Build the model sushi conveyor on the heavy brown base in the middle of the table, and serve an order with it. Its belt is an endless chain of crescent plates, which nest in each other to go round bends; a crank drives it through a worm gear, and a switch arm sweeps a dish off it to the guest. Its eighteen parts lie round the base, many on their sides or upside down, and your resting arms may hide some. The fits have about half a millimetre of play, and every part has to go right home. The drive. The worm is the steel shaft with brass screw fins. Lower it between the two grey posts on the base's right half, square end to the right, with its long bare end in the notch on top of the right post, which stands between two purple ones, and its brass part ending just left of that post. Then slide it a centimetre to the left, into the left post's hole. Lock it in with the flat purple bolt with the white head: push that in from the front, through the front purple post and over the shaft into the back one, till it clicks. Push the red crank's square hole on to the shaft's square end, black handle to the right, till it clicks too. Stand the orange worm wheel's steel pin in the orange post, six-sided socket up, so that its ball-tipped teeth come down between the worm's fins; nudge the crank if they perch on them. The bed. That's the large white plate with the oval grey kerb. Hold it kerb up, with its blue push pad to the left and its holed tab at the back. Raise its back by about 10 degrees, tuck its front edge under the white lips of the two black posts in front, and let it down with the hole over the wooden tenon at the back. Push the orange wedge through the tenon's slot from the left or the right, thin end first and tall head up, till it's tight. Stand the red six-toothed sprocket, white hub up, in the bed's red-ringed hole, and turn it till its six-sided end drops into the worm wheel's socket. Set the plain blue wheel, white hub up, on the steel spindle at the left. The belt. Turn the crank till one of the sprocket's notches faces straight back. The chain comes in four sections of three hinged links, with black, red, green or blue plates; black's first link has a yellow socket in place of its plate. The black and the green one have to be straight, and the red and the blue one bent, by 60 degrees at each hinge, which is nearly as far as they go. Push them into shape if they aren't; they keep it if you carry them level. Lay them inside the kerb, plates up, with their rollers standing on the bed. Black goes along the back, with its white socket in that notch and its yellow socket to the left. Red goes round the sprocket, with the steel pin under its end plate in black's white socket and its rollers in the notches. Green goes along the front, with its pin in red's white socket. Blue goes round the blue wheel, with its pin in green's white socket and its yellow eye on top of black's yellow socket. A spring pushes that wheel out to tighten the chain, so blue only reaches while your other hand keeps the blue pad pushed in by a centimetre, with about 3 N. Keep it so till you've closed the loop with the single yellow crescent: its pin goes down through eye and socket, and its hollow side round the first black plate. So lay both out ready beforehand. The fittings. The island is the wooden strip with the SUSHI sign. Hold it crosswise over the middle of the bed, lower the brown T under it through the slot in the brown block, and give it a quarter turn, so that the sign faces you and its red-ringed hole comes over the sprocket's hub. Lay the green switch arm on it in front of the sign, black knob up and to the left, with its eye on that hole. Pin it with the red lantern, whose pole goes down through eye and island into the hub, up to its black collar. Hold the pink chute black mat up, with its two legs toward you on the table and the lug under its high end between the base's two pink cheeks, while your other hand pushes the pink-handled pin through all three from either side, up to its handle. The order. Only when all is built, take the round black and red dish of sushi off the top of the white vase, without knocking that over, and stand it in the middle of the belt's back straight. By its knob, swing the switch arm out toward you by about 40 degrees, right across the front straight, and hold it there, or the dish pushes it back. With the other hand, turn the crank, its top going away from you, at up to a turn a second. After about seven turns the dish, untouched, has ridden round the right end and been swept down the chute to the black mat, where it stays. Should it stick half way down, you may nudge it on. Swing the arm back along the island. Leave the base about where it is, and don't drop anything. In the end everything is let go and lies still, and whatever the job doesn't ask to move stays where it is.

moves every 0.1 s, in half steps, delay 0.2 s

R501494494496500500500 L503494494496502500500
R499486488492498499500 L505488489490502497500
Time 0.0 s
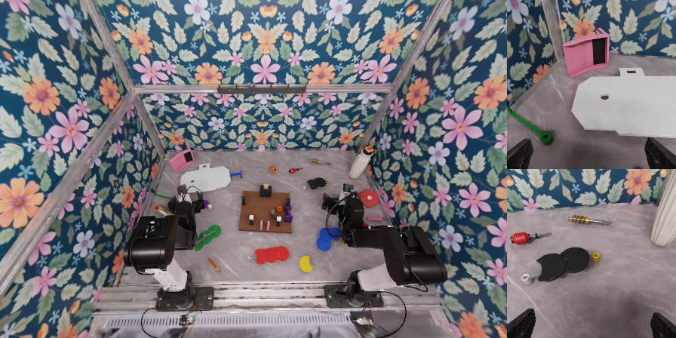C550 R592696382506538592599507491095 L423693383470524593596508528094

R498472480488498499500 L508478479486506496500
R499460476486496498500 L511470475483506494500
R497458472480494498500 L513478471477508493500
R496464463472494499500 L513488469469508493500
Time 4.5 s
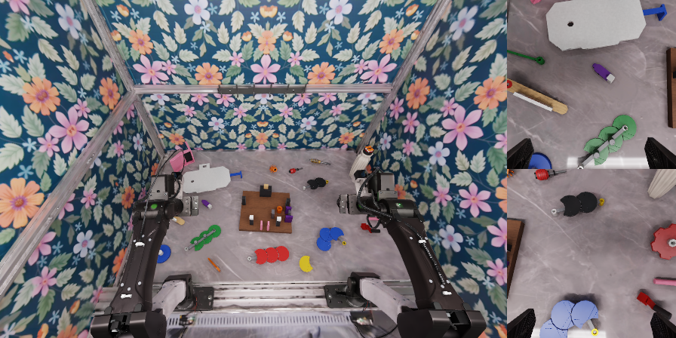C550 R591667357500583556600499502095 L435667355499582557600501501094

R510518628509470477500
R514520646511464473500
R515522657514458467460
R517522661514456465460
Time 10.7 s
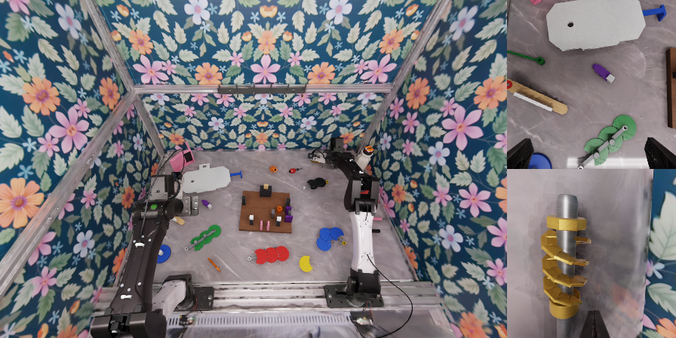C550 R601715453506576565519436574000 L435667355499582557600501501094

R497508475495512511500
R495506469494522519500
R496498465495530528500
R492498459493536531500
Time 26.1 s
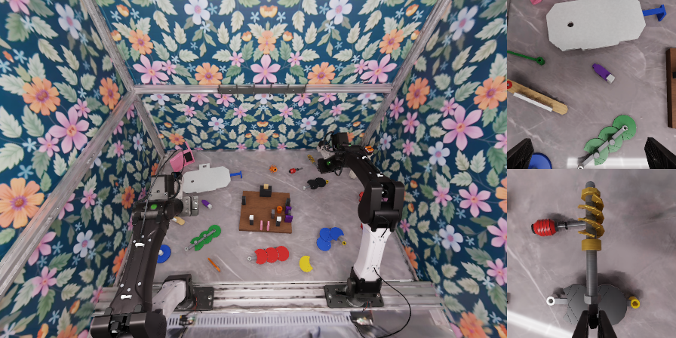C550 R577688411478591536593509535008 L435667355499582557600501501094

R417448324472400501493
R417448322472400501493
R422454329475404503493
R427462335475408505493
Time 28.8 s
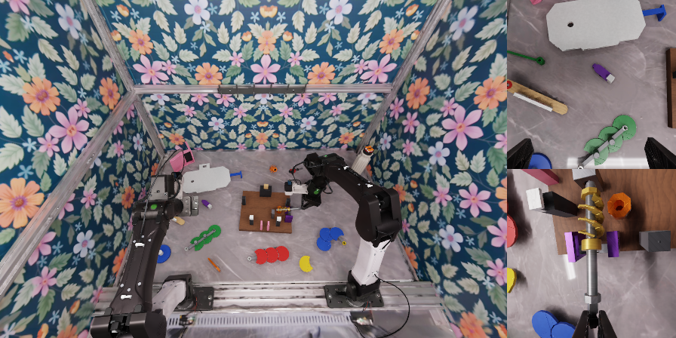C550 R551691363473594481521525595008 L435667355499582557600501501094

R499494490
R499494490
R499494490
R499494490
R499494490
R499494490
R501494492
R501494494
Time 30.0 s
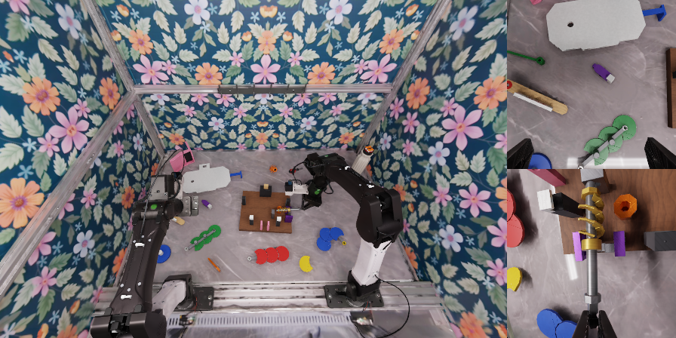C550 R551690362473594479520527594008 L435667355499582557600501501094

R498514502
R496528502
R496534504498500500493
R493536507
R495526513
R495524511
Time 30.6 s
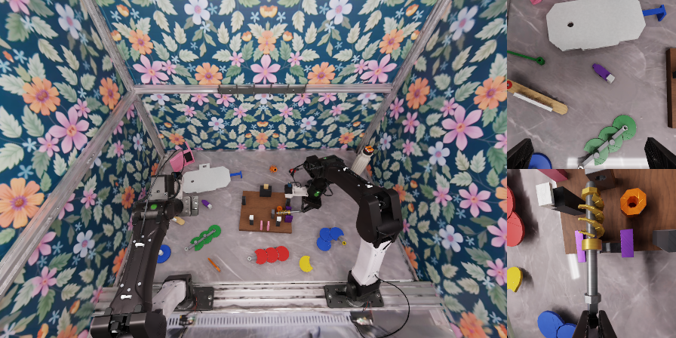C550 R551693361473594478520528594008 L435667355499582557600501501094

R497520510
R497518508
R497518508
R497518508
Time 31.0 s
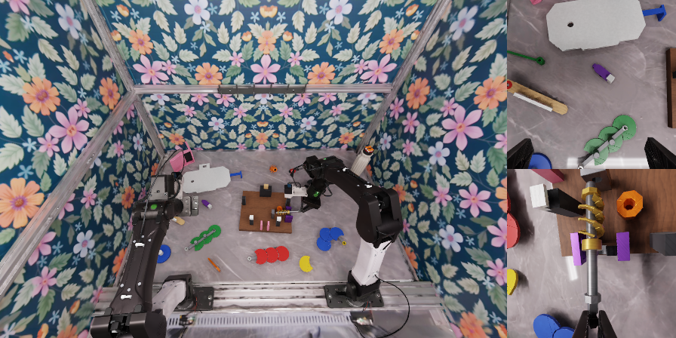C550 R551694361473594479520527594008 L435667355499582557600501501094

R497516508
R497516508
R497516508
R497516508
R497516508
R497516506
R498514504
R500510502
R500506502
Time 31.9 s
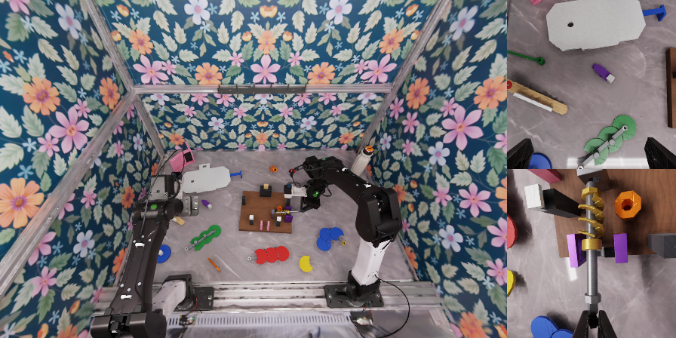C550 R551695362473594479520527594008 L435667355499582557600501501094

R500506500
R500506500
R500506500
R500506500
R500506500
R500506500
R500506500
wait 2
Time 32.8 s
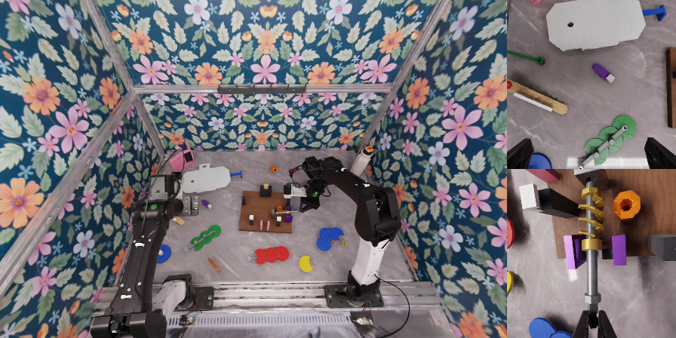C550 R550696362473594479520527594008 L435667355499582557600501501094

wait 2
R496500500
R492500499502500500493
R488500501
R486500502
R490498503
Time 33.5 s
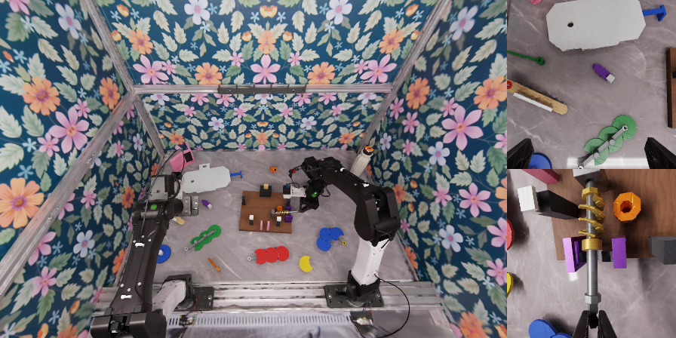C550 R549696362473594479519527594008 L435667355499582557600501501094

R494498503
R496498502
R498496502
R498496502
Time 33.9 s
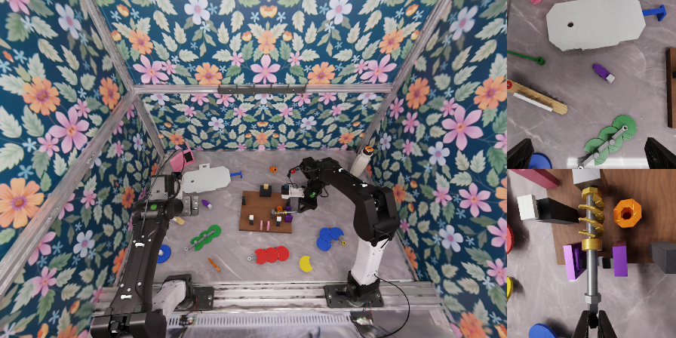C550 R548696362473594479520527594008 L435667355499582557600501501094

R498496502
R498496502
R498496502
hold
R498496502
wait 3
R504502502501500506493
R508508501501500512493
R508516501502500518493
R506520499501498524493
R506522501503498525493
R508522503508498523493
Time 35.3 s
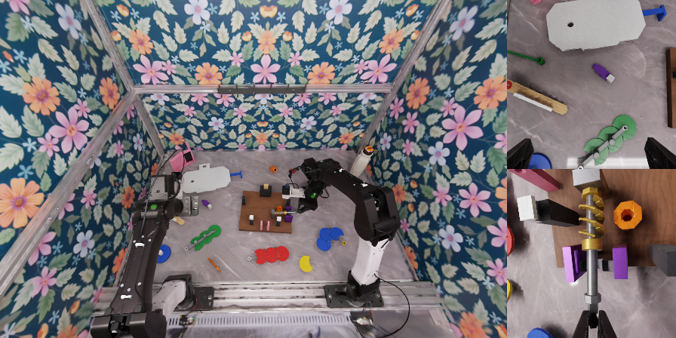C550 R548698362466591478519530594008 L435667355499582557600501501094

R506522503508498523493
R508522503510498523493
R502516504510496521493
R494512501508498521493
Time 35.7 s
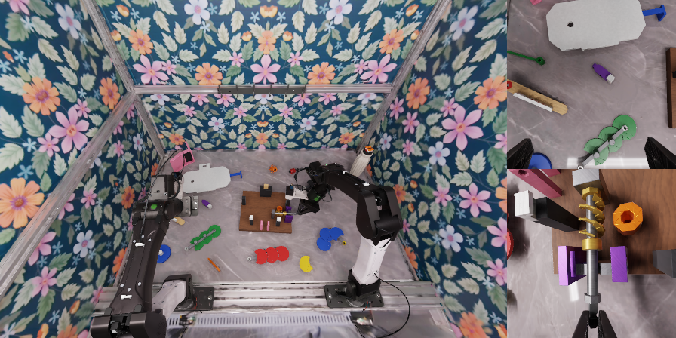C550 R548702362454586479514531594008 L435667355499582557600501501094

R488502503506500517493
R481496504506500515493
R481494504505500513493
R483494504505500511493
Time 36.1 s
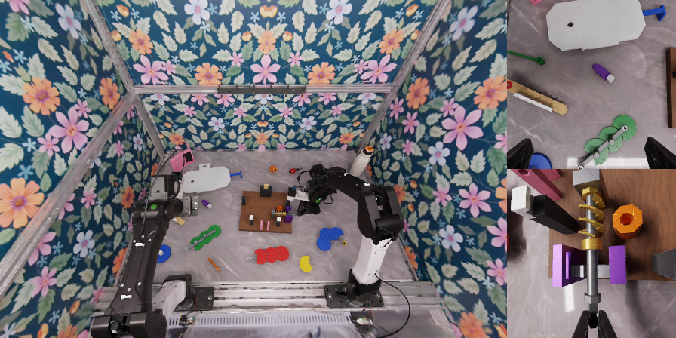C550 R548703362449584480512530594008 L435667355499582557600501501094

R490496501503500508493
R494498499503500506493
R498500500504500504493
R500502500502500502493
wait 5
R500500500500500500493
R500500500500500500525
R500500500500500500525
R500500500500500498519
R504502496
R505502494
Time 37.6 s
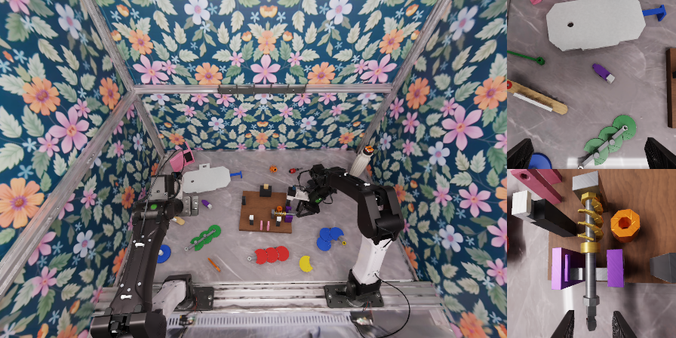C550 R548703363448583480512530595031 L435667355499582557600501501094

R507502495
R507502495
R507502495
R507502495
R507502495
R507502495
R507502495
R507502495
R507502495
R506502497
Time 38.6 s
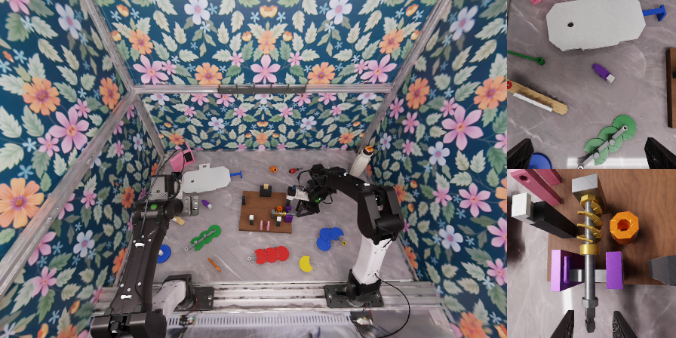C550 R547703363448583480511530595031 L435667355499582557600501501094

R504502498
R504500498
hold
hold
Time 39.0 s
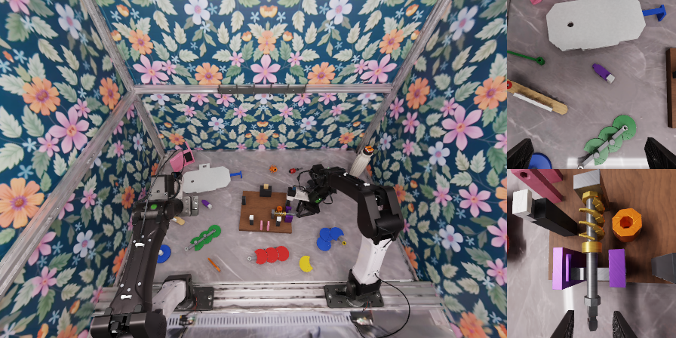C550 R548703362449583480512530595031 L435667355499582557600501501094

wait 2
R508490503 L501516512494488499500
R511478505 L504532523490476499500
R515466508 L508560541484454500460
R517456514 L510578555483436504460
R523446515 L515592562495418513462
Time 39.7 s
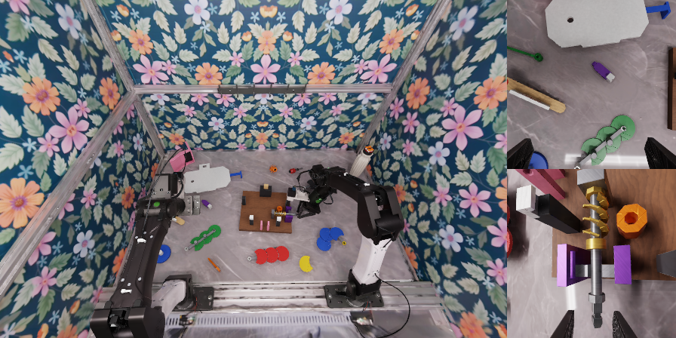C550 R548702361450584478512532594031 L437671357496585552600500507075

R527440513 L519594562506408521482
R525442511 L528586557527406527491
R521446506 L531578552545406531500
R522450498504508500500 L536562540561418531500
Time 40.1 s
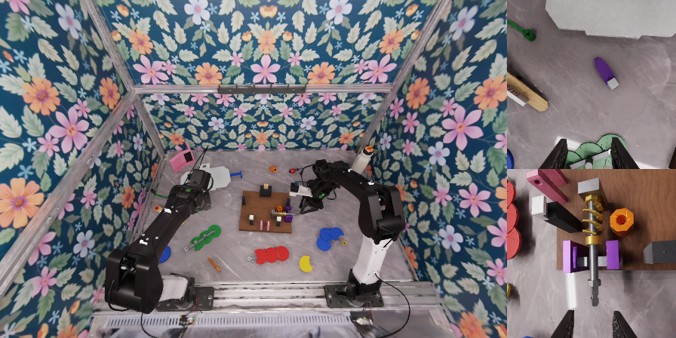C550 R551696364450584479513532594031 L445688366474588541592510537037

R527450495506516499500 L537548532569428530500
R537442492510534497500 L517534526566444523500
R545438489513546495500 L497528526558458518500
R558434488515564494500 L477516526543470513500
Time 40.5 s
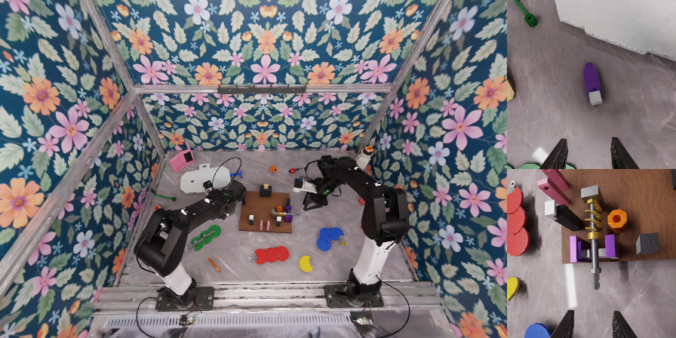C550 R555689364449584484518529594031 L456701370450572548576510564037

R567430497519576492500 L468512521527480511500
R577430498521592490500 L472506513515488510500
R584432501523600488500 L473504505507492511500
R590440502523608488500 L476504497503494512500
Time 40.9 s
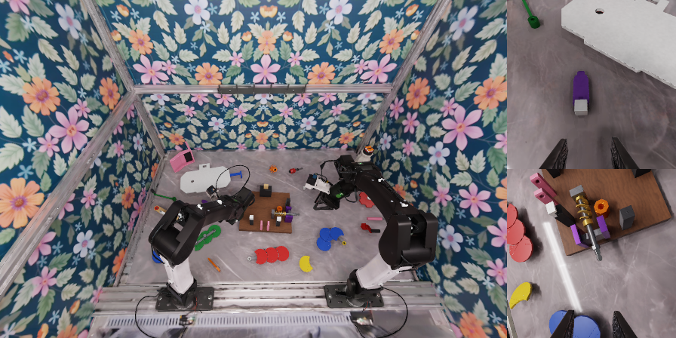C550 R564678359451587508550521584031 L456703375445563555569498572037

R596448506525612489500 L477506493499494512500
R593462510523606488500 L477508489496494514500
R591472512523602490500 L477508489496496514500
R581480517521588490500 L477508489496496514500
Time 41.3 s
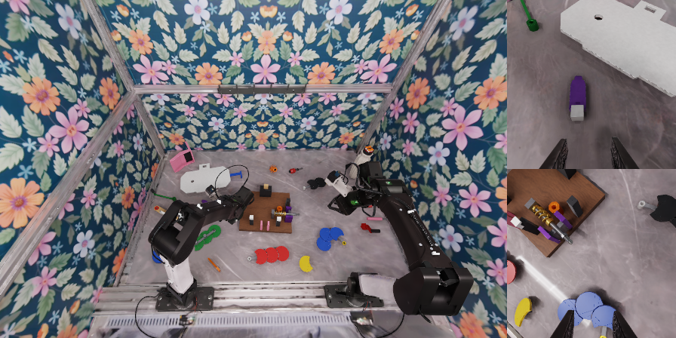C550 R577669354469587538586509550031 L456702375445562555568496573037

R574484518521578492500 L477508489496496514500
R562484521519562492500 L477508489496496514500
R552486522519550494500 L477508489496496514500
R538486524517534496500 L477508489496496514500
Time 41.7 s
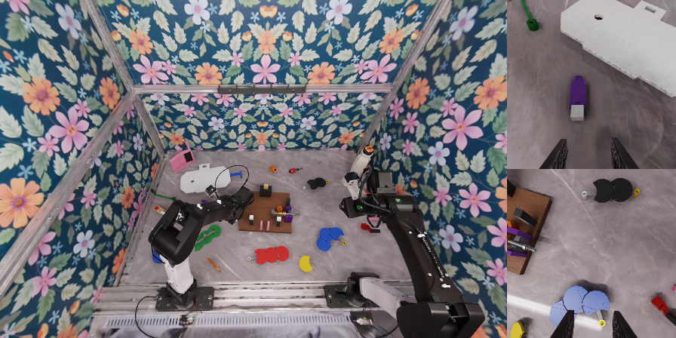C550 R586668353490586550599503515031 L456702375445562556568496573037

R526486523517522496500 L477506489496496514500
R518484524514512498500 L477506489496496514500
R514482524514508498500 L477508489496496514500
R512482523514506498500 L477508489496496514500
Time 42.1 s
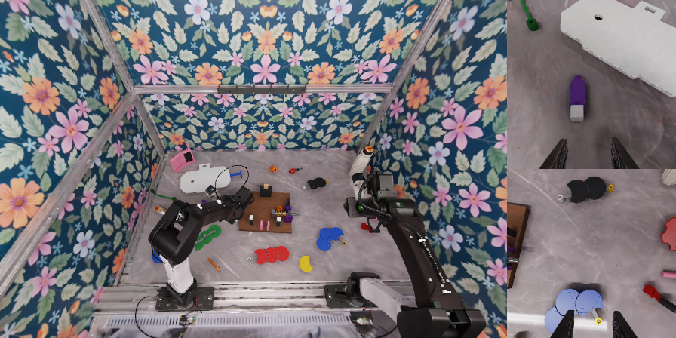C550 R589668353497586552600502504031 L456702375445562556568495573037

R510482523514506498500 L477506489496496514500
R512482523514506498500 L477506489495496513500
R512482523514506498500 L477506489495496513500
R512482523514506498500 L477506489495496513500
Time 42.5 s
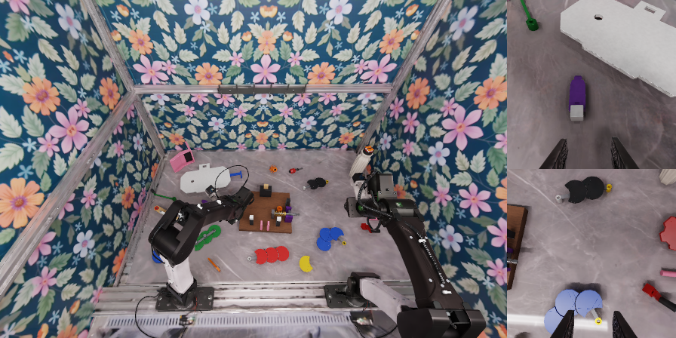C550 R589668353497586552600502503031 L456703375445562556568495573037

R510482523514504498500 L477506489496496514500
R510482523514504498500 L477506491496496514500
R510482523514504498500 L479506490497496512500
R510482523514504498500 L481508490495496511500
R510482523514504498500 L481508490495496511500
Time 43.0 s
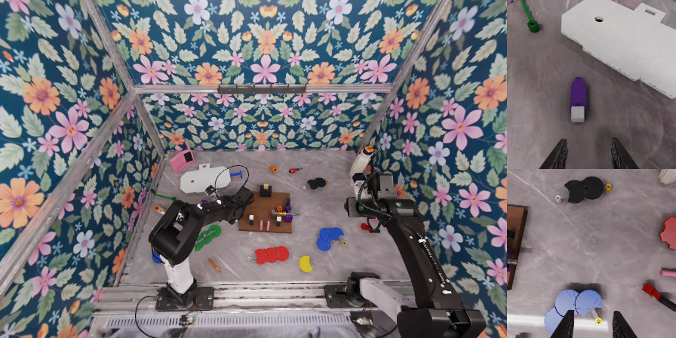C550 R589668353497586552600502503031 L455702376444561556568496573037

R508484521512504497500 L481508490495496511500
R506488515510504497500 L481506490495496510500
R505494511506502499500 L483506490497496510500
R503496506 L483506490495496510500
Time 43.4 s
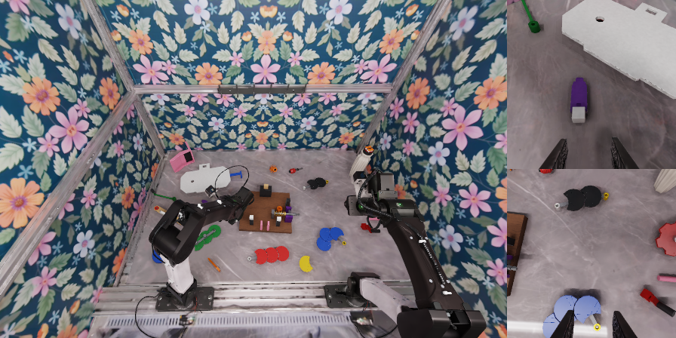C550 R590667355498583556600501502031 L455703375443561556568496573037

R502500504 L483506490495496510500
L483506492495496510500
L483506492497496510500
L483506492497496510500
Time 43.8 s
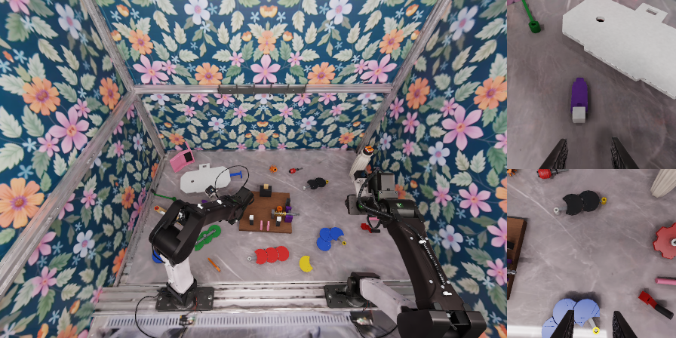C550 R590666356499582557600501502031 L455703375443561555568497573037

L483504492497496510500
L483504492497496510500
L483504492497496510500
L485504492497498510500
L478520496497496510500
L474536501495496508500
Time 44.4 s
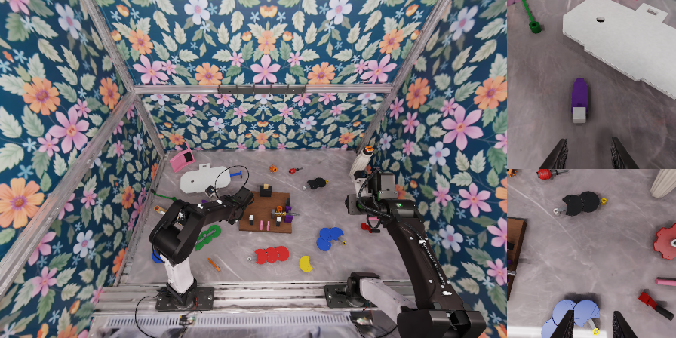C550 R590666356499582557600501501031 L455703375443560555568497573037

L469550505495496508500
L471554511497496506500
L476546516
L480536520
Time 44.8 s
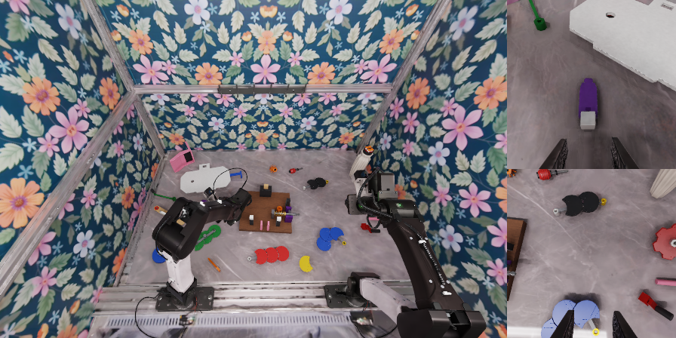C550 R590666356499582557600501501031 L450709375440560552565500576037

L482526520
L484520518
L489516511
L496512504
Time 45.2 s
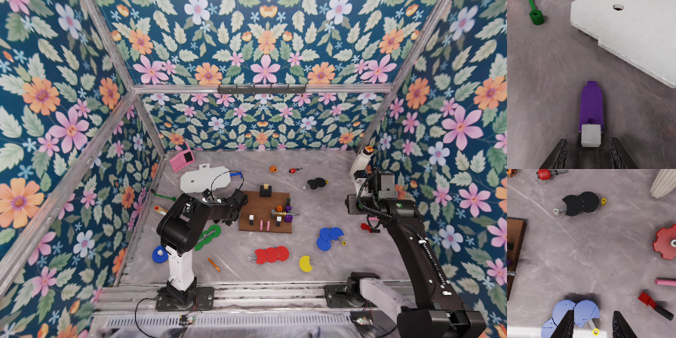C550 R590666356499582557600501501031 L447713378439559552564499576037

L498510500496504502500
L498510498496504502500
L496512496494502501500
L496510496494502501500
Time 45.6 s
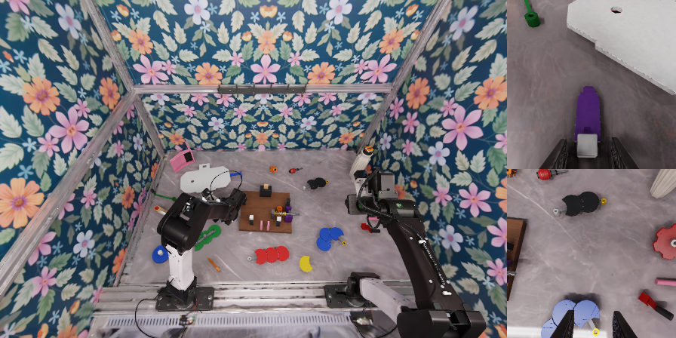C550 R590666356499582557600501501031 L447713380439559553565498576037

L496510496494502501500
L498510496494502501500
L498510496494502501500
L498510496494502501500
L498510496494502501500
L498510496494502501500
L498510496
L498508496
L498504498
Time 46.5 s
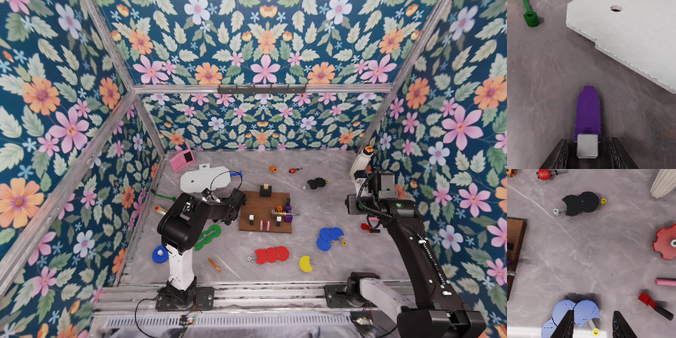C550 R590666356499582557600500501031 L447714379439559553565500576037

L498504498
L498502498
L500502498
L500502498
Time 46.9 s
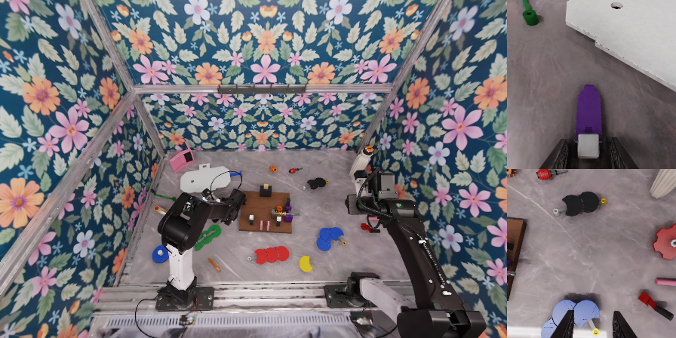C550 R590666356499582557600500501031 L447714379439560553566500576037

L500502498
hold
L500502498500500500468
L500502498500500500468
L500502498500500500485
L500502498500500500485
L500502498500500500485
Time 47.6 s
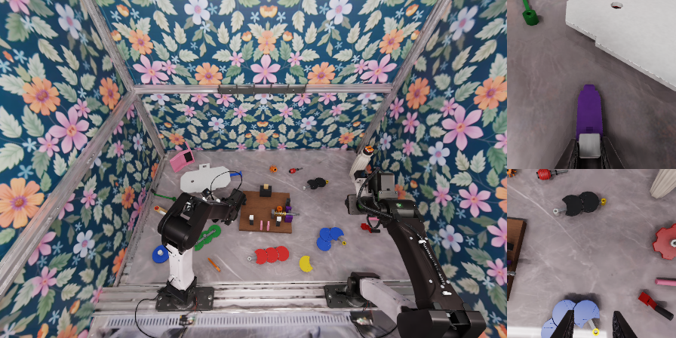C550 R590666356499582557600500501031 L447714379439559553566500576021

hold
hold
L498502496
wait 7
L500484498
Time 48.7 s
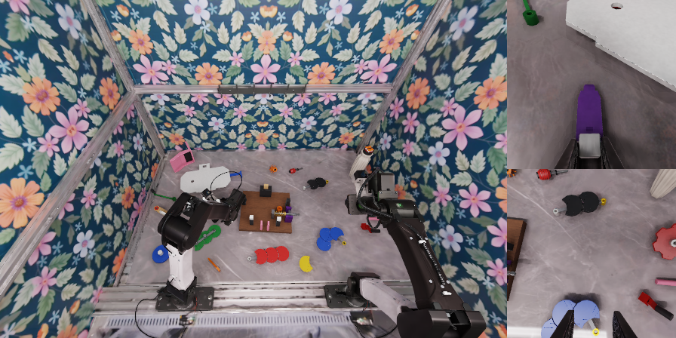C550 R590666356499582557600500501031 L447714379439559553565500576021

L500466498
L500452498
L502440502
L508428517
L513424528506502497490
L527412533506504497490
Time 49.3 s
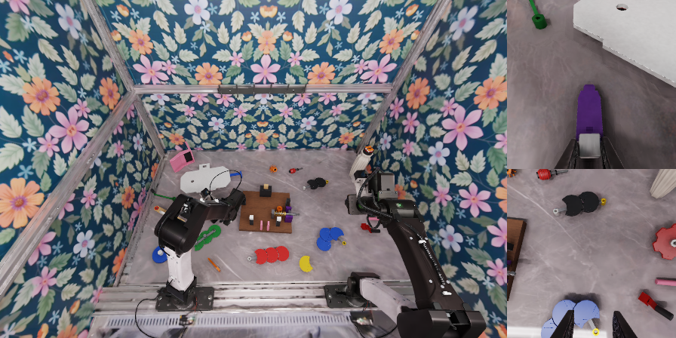C550 R590666356499582557600500501031 L446711377439561551566504575021

L537402532504508498490
L566392521504516498490
L590388508502524498490
L620396485500532498490
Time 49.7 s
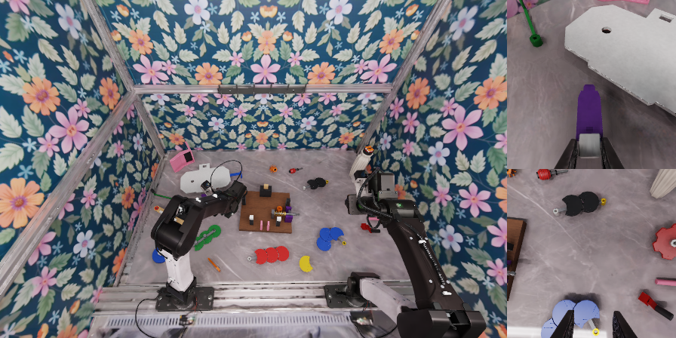C550 R590666356499582557600500501031 L450700382440561552567502574021

L634404470498536498490
L638418455496536498490
L637428446496534496490
L635438440498532496490
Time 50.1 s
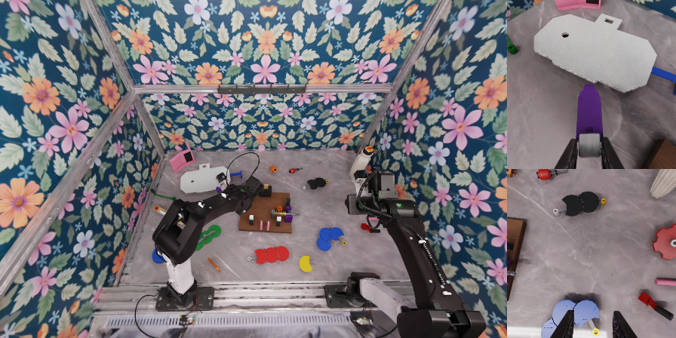C550 R590666356499582557600500501031 L472689379452562562581503558021

L636448436498532496490
L634462430496532496490
L635476428494532497490
L631486424494534497490
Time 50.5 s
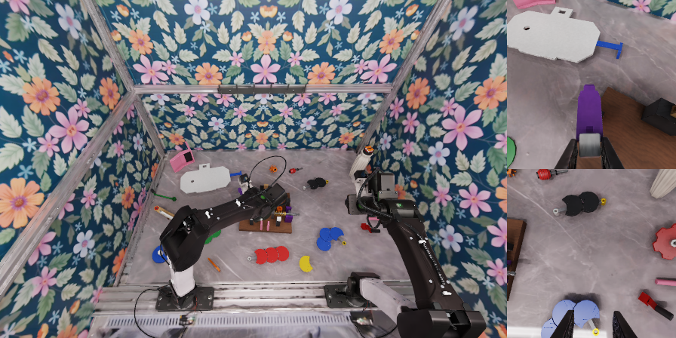C550 R590666356499582557600500501031 L496681369468564570592502540021

L631488422496534498490
L630496416496536496490
L632502414497536494490
L620518412495536493490
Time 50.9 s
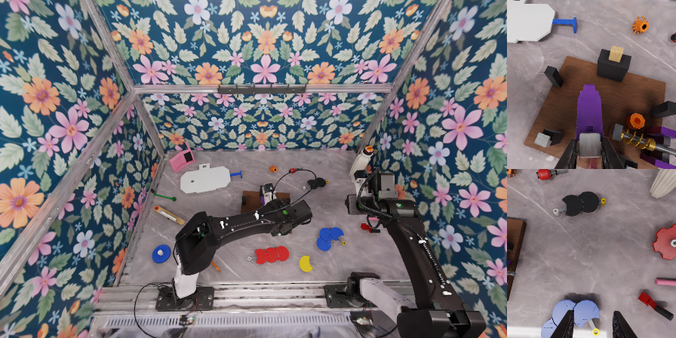C550 R590666356499582557600500501031 L518681356483566573598504519021

L612530416495536493490
L582548428497530494490
L561558440499524492490
L530562461501516492490
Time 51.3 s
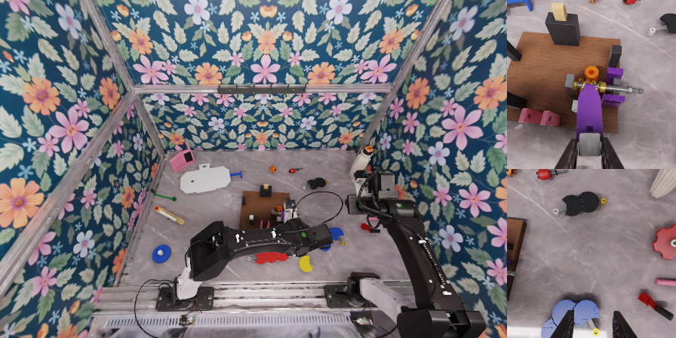C550 R590666356499582557600500501031 L533687341497569572600504500021

L517560478501510492490
L518536500503506490490
L525516515503504488490
L528498517503502488490
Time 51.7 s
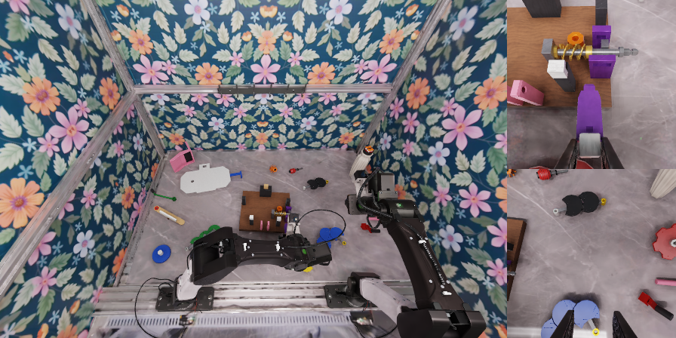C550 R590666356499582557600500501031 L533698336500571571600506494021

L523496511503502492490
L515496508
L513496507
L511494507
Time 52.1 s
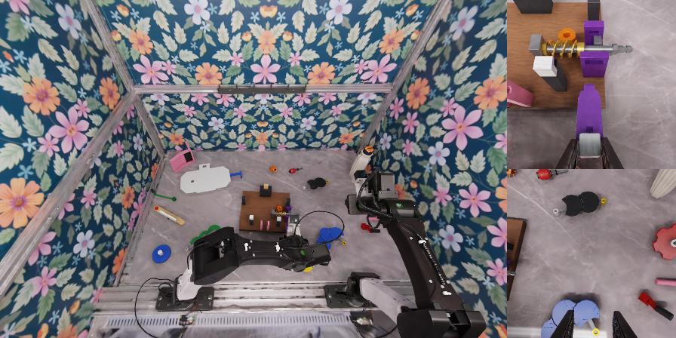C550 R590666356499582557600500501031 L535699337504570571600503492021

L511494507
L511494507
L511494507
L511494507
L511494507
L510494505
L510492503
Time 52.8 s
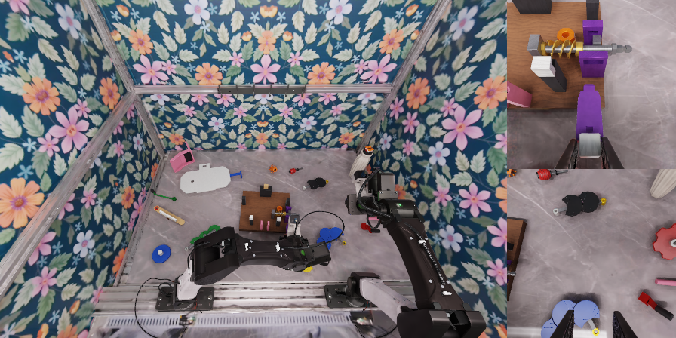C550 R590666356499582557600500501031 L536699337504570571600502492021

L510490503
L508490503
L508490515
L509490527
L508490533
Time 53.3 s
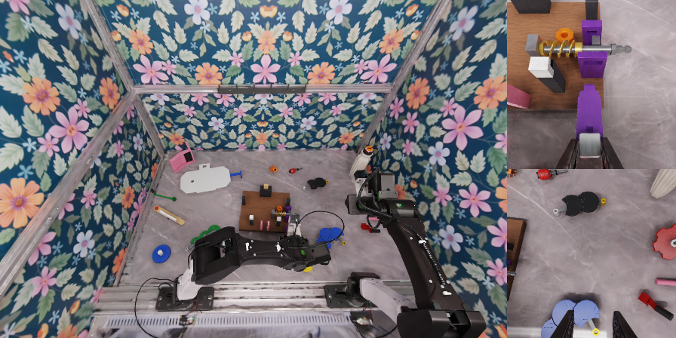C550 R590666356499582557600500501032 L536699337504570571600502492021

L511488531
L512490517
L515490508
L514492502
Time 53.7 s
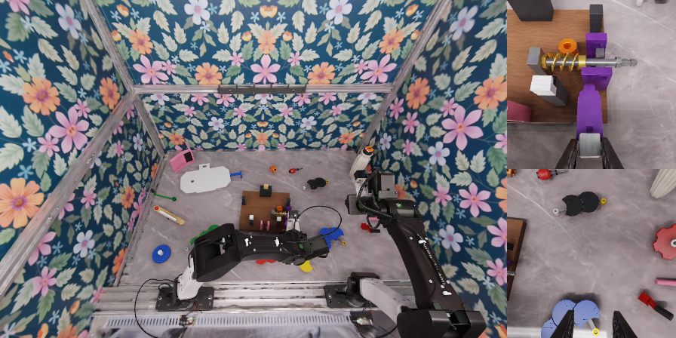C550 R590666356499582557600500501032 L535699343503570572600503493021

L512492499
L510490499
L510490501
L510490499
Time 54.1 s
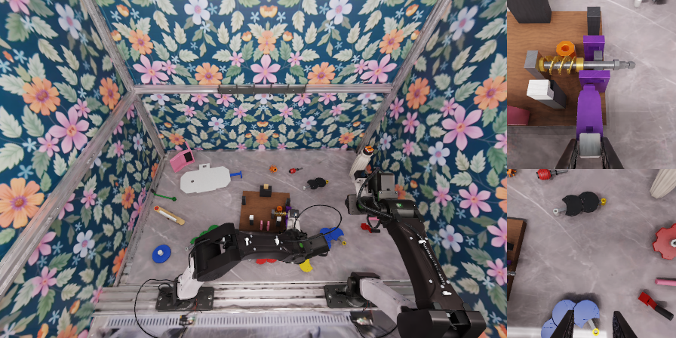C550 R590666356499582557600500501032 L536699343503570572600503493021

L510490499
L510490501
L510490499
L510490499
L510490501
L510490501
L510490501
L510490499
L510490499
L508492499
L508494499
L508494499
L508494499
L506494499
L506494499
L506496499
L506496499
L506496499
L506496499
L504496498
L504496498
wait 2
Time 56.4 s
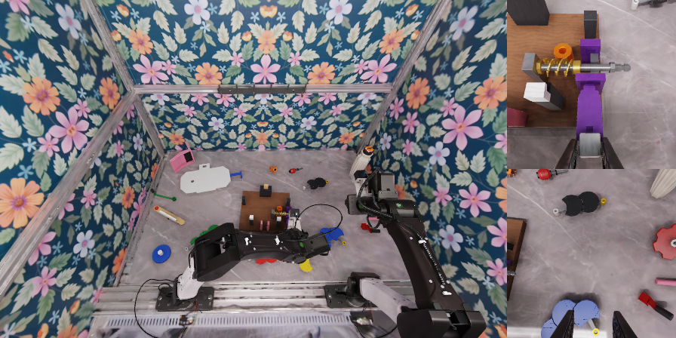C550 R590666356499582557600500501032 L537698343505569572600501493021

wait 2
L500500504
L499502510
L499508512
L497514512498500502490
L494516515
L492516515
L492508517502498502490
